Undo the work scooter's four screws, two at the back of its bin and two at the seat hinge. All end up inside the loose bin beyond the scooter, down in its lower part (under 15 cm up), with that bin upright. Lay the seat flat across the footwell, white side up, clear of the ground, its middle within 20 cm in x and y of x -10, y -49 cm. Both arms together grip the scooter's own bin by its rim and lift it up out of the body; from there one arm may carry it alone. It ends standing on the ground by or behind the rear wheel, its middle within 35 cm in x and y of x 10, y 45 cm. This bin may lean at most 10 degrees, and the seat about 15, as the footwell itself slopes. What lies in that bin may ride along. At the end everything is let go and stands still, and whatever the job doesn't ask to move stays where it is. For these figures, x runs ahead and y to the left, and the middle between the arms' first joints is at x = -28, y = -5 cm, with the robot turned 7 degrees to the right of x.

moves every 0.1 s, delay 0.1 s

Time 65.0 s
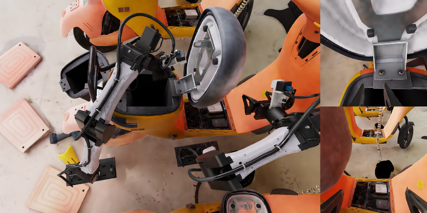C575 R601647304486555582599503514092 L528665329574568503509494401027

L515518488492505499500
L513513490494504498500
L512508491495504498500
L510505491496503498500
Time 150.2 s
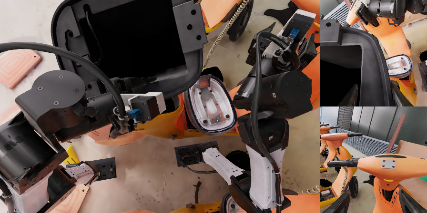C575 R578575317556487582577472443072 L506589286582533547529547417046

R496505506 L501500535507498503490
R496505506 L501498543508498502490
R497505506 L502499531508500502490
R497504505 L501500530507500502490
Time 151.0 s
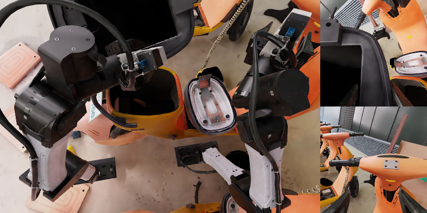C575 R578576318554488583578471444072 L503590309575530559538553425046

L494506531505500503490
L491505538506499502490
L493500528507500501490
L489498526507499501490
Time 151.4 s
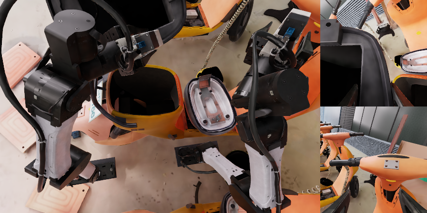C575 R577576318554488583578471445072 L500594319572532562541553426046

L485498525507499502490
L483503531506499502490
L489503526505499502490
L485504525504498502490
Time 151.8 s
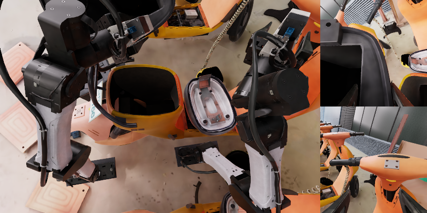C575 R577576318554488583578471445072 L493595330567530568546555430046

L480503524504497502490
L476502527505496502490
L482499520505498502490
L478502520504497503490
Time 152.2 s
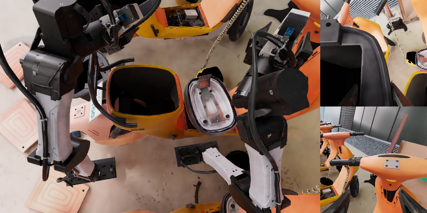C575 R577576318554488583578471445072 L487597336563530572550555433046

L474503520503496503490
L469502521503494503490
L477498514504496502490
L475497513504495502490
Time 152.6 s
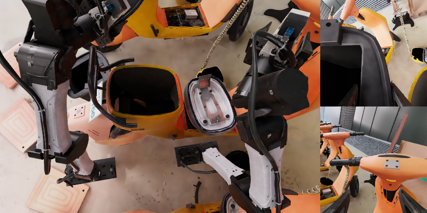C575 R577576318554488583578471445072 L478600343556533576555553436046

L471498513504494502490
L466502516502493502490
L474504513501495502490
L472506513500494502490
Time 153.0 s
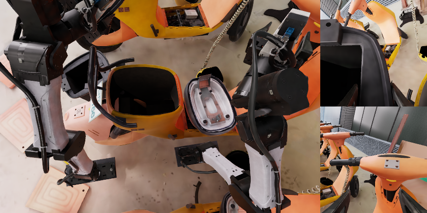C575 R577576318554488583578471445072 L467600348548532581561554442046

L469508514500492502490
L464508516499491502490
L474507511499494502490
L470506511499492501490
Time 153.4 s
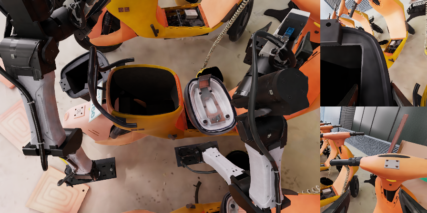C575 R577576318554488583578471445072 L459604352542535584565553446046

L467504513501490501490
L462505513501489501490
L471506510500492502490
L468509507498490502490
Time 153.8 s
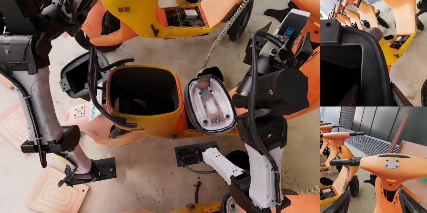C575 R577576318554488583578471445072 L449606356533536587571552452046

L466510510498490502490
L462514514498489502490
L471513513498491502490
L469516515498490502490
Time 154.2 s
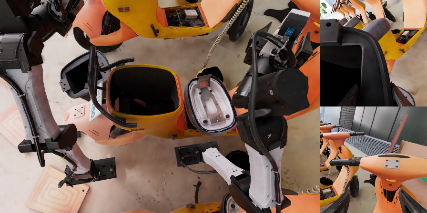C575 R578576318554488583578471445072 L439609358524538589576550458046

L466518516498489502490
L462522518498488502490
L470521514497491501490
L468525514496490501490
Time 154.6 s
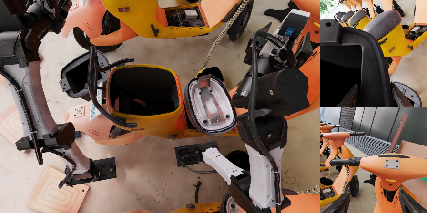C575 R578576318554488583578471445072 L428614363513540591580550467046

L466525515496489501490
L463528518496488502490
L470523514497490502490
L468527514496490502490
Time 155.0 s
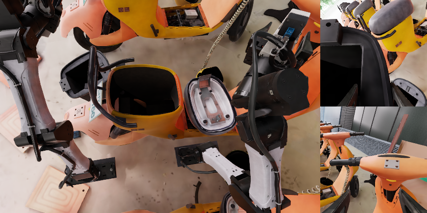C575 R578576318554488583578471445072 L421619366505541591583549473046

L467529513496489502490
L463532516496488502490
L470527512496490502490
L468531511496489501490
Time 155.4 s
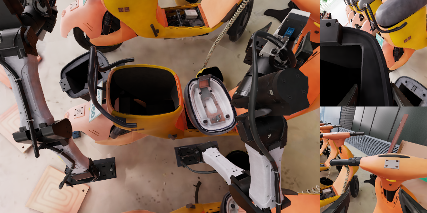C575 R578576318554488583578471445072 L412626371496544590585549480046

L466533511496489501490
L463535512496488501490
L470527507496490501490
L469531507496489501490
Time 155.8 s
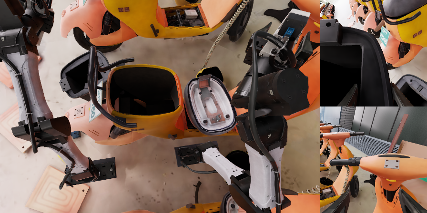C575 R578576318554488583578471445072 L405633374489545589587548486046

L467533507496488501490
L464537509496488501490
L470531505495490501490
L469536503495489500490
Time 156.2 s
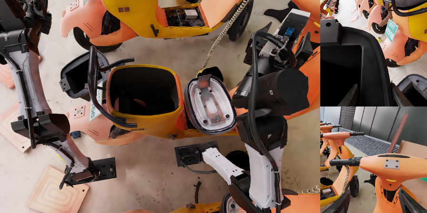C575 R578576318554488583578471445072 L397640377482546587588547493046

L467537503495488500490
L464540504496488499490
L471532501496490500490
L469535499495489499490
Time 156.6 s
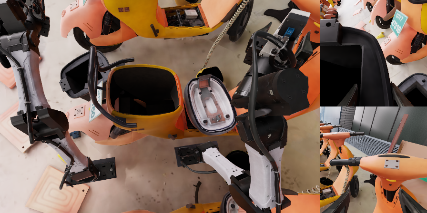C575 R578576318554488583578471445072 L390649379476548584589545499046

L468537498495488499490
L465540500496488499490
L471534498496490499490
L470538495495489498490
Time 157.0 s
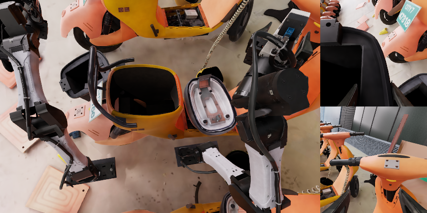C575 R578576318554488583578471445072 L382658380471551581590542506046

L468540495495489497490
L466543495496488497490
L472535494495490498490
L472538492495489497490
